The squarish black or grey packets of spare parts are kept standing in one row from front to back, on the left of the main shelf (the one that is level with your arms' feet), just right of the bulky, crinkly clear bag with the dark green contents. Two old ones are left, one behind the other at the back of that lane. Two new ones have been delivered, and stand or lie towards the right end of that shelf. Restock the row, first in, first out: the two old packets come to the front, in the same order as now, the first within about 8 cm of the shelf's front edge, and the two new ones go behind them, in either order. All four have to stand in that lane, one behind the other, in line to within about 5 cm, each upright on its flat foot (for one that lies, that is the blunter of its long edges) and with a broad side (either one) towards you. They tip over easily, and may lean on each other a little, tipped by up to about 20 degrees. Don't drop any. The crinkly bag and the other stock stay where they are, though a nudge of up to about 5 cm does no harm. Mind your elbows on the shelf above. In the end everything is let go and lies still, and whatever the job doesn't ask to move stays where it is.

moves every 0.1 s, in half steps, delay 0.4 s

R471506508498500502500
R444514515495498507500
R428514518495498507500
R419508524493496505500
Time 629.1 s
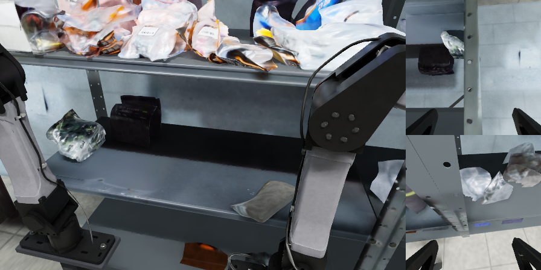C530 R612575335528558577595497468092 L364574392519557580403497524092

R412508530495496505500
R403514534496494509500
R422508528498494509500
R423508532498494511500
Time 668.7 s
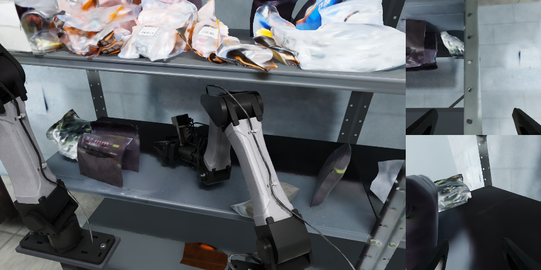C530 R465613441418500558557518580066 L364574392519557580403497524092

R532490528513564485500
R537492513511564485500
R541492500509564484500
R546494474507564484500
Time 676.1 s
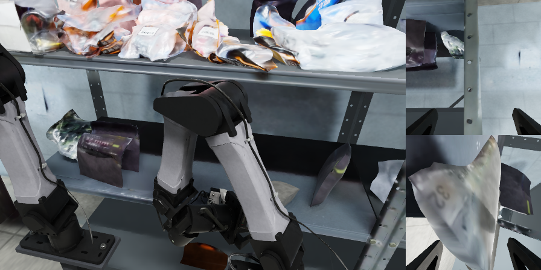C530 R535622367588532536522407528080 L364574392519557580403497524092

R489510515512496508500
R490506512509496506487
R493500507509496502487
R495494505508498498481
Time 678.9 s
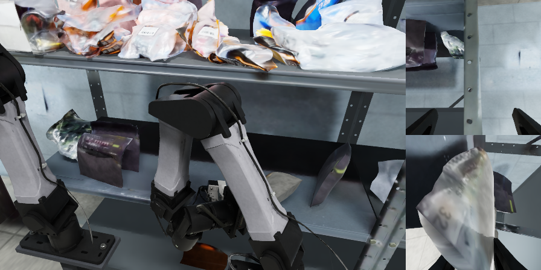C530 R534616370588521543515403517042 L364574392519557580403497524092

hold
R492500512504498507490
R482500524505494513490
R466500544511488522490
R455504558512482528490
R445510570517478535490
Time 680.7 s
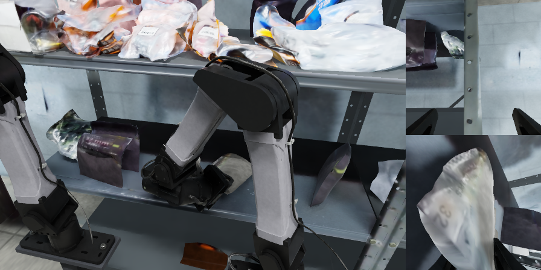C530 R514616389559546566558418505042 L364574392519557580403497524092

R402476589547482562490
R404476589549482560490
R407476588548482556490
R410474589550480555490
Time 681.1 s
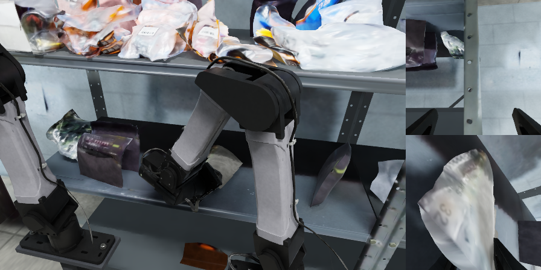C530 R505617398545545577570429500042 L364574392519557580403497524092

R408466590552478557490
R406458590554476556490
R402452591558472556490
R396442594560468555490
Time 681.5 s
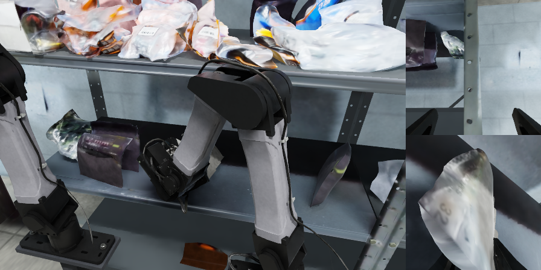C530 R495618407530541586583445497042 L364574392519557580403497524092

R391432599562462555490
R399432598557456550490
R417432594554456544490
R431434591548450535490
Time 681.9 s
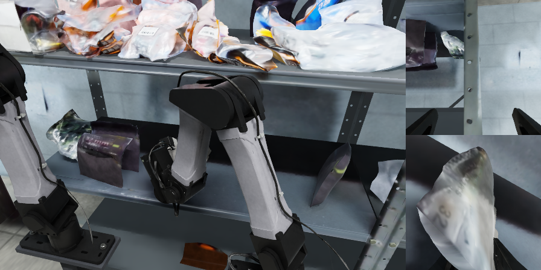C530 R487621416519532593591458496042 L364574392519557580403497524092

R436434590545446532490
R442436585540442527490
R442436579535440524490
R451438551532452518490
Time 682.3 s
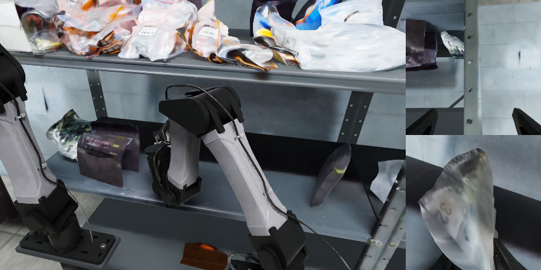C530 R476620428501521598597475504042 L364574392519557580403497524092

R451440542529450515490
R453440538527452513490
R455440538527454513490
R465440538527458513490
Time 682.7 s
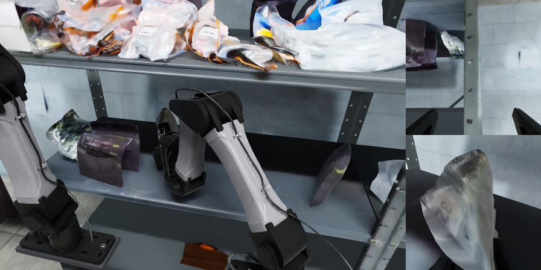C530 R471620444478515596596485524042 L364574392519557580403497524092

R469444531525462511490
R468446525524464509490
R469446520526466509490
R473442518529472511490
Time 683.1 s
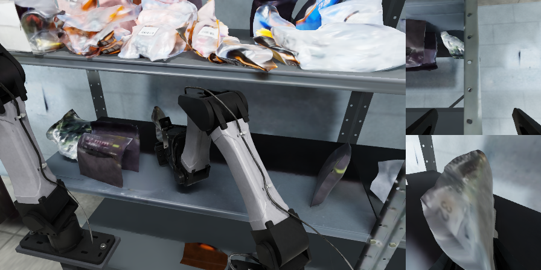C530 R467620449463517591591488539042 L364574392519557580403497524092

R475438519531474510490
R478440523530474508490
R478442525530472508490
R480444522530474508490
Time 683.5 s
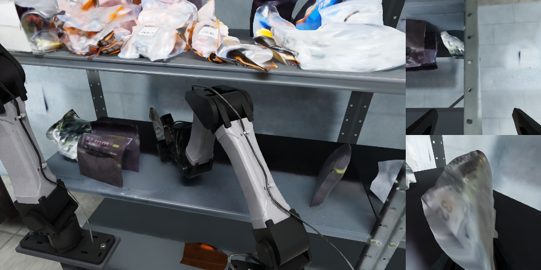C530 R465621453451522584585492552042 L364574392519557580403497524092

R483446516532480508490
R484446511532484508490
R484446509534486507490
R484446509535488509490
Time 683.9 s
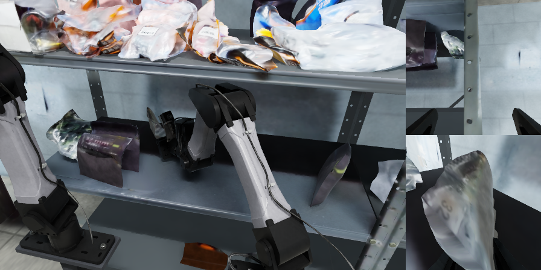C530 R464621456444524579581494559042 L364574392519557580403497524092

R483446507535488509490
R487446507533490510490
R491444506531492510490
R491442506529494511490
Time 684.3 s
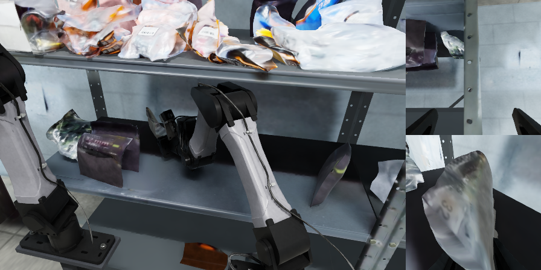C530 R463620456442524578579494561042 L364574392519557580403497524092

R491442506527498511490
R493442507525500511490
R495442507523502512490
R498444509521502512490
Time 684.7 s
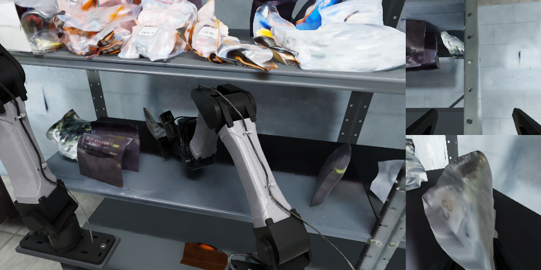C530 R463621457439522576576492564042 L364574392519557580403497524092

R500446508520502510490
R502454508516502509490
R501464506512502508490
R501474504509502504490
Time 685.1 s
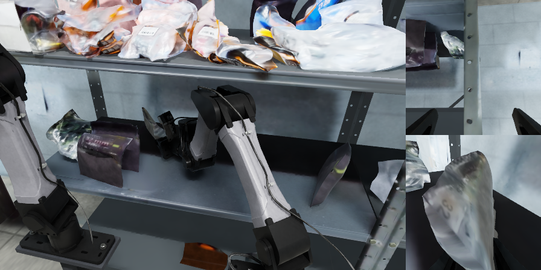C530 R462621456437520575575491565042 L364574392519557580403497524092

R501482504505502503490
R501490504
R503494504
R502496502
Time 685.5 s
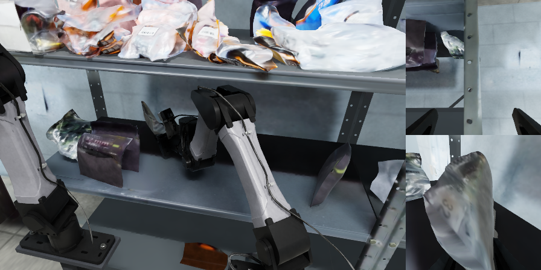C530 R462616457437513576575488565042 L364574392519557580403497524092

R502496502
R500496502
R500496502
R502496502
R502496502
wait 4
R500500512497490496490
R500504522495480495490
R497510527492468491490
R498526521487458486490
R490548502482450481490
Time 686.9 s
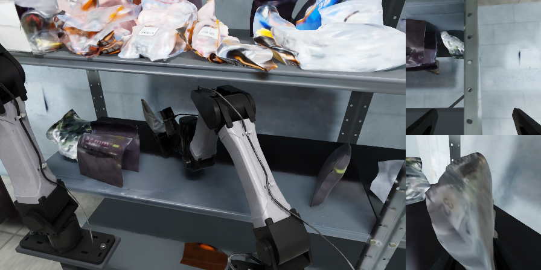C530 R462615457437511577576488564042 L364574392519557580403497524092

R478566482478444480490
R466578464477440478490
R462586453475438478490
R462588442475438478490
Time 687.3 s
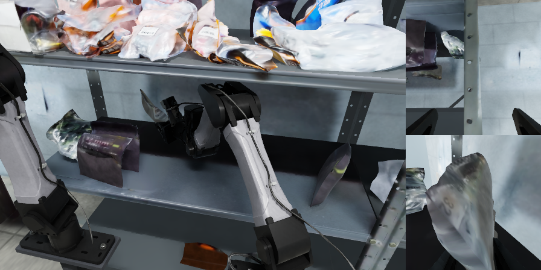C530 R462607465429508570569487571042 L364574392519557580403497524092

R467588437475438478490
R470586433478440480490
R474586434478442482490
R484586442477454486490
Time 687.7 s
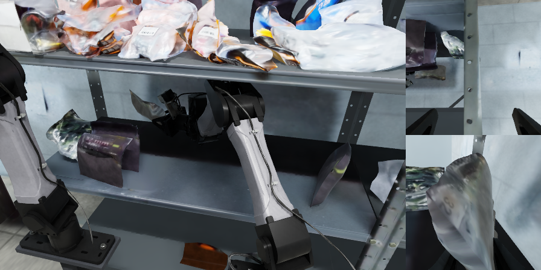C530 R458605465415513551549484586042 L364574392519557580403497524092

R489590443477460486490
R491592443475464489490
R491588447477466488490
R492586451478470492490
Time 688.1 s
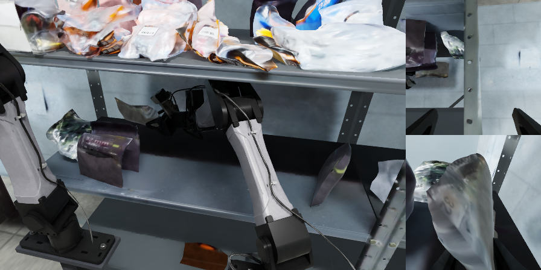C530 R452605461407520530526482595042 L364574392519557580403497524092

R494584452478474492490
R497584454476478495490
R497584456476478495490
R498578458479480496490
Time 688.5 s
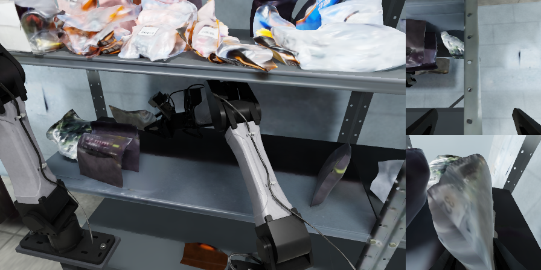C530 R450609458405524519515482597042 L364574392519557580403497524092

R500570459479484498490
R500562459479484498490
R500560461479486498490
R500560461479486498490
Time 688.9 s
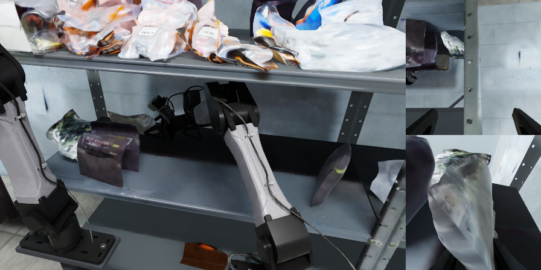C530 R450612457405527514510482598042 L364574392519557580403497524092

R500560461477486498490
R501556465479488498490
R501540473484490499490
R500518482490494500490
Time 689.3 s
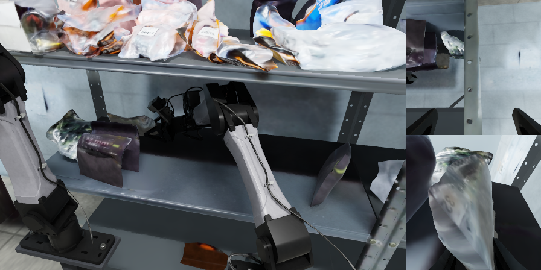C530 R450613457405527513509482598042 L364574392519557580403497524092

R499512486490496500490
R500510492492498500490
R501510494494500499490
R501510496
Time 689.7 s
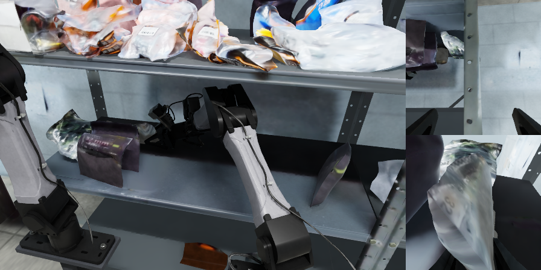C530 R450619454404528507504488599042 L364574392519557580403497524092

R502510498
R502510498
R502510498
R502508498
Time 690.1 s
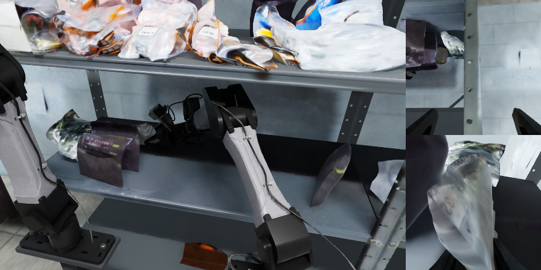C530 R450619453404527505502489599042 L364574392519557580403497524092

R502508498
R502508498
R502508498
R502506498
R502506498
R502506498
R500506498
R500506498
R500506498
R502506498
R500504498
R500504498
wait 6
R500500500500500498529
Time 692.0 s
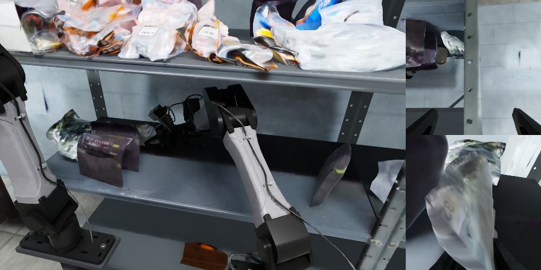C530 R450620452404528505503491600041 L364574392519557580403497524092

R500500500500500500529
R500498502502500500525
R499492506
R498488509506500501500
R498486509506500501500
R498486509506500501500
R527484501506502501500
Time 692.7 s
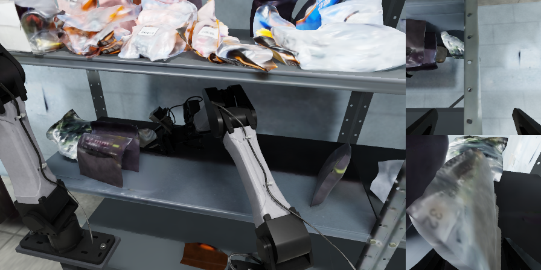C530 R450622452404529504503494600069 L364574392519557580403497524092

R556482493506504501500
R561482488504504501500
R568466505511516506500
R567456521516528511500
R560450537521540514500
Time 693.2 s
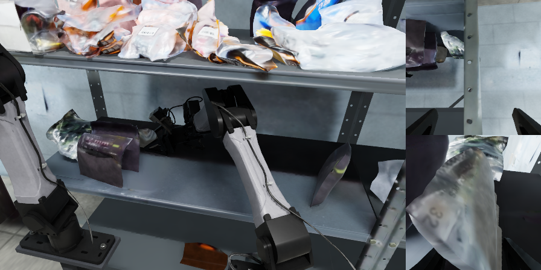C530 R450622451404529504503494600069 L364574392519557580403497524092

R554444555524552516500
R546440564525558515500
R544440569525564515500
R544438567525568515500
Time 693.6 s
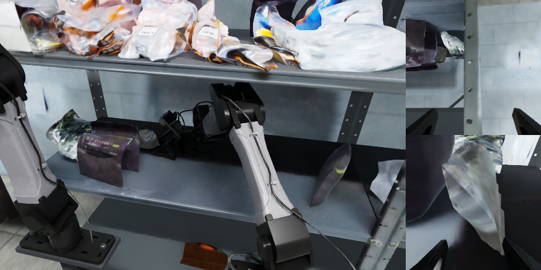C530 R459623447404527508508499600069 L364574392519557580403497524092

R545436562525570513500
R546436556525572513500
R542436549525572513500
R536436540525572513500
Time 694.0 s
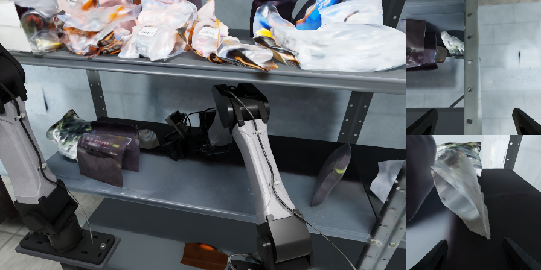C530 R463622450406521525526498597069 L364574392519557580403497524092

R533436532525572511500
R531438522523570512500
R534440516521570512500
R536442509521570512500
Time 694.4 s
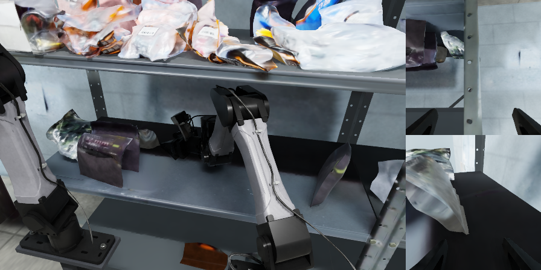C530 R468621454416517552552497585069 L364574392519557580403497524092

R542444504519570513500
R546444495519572513500
R548446486517572513500
R554450475515572511500
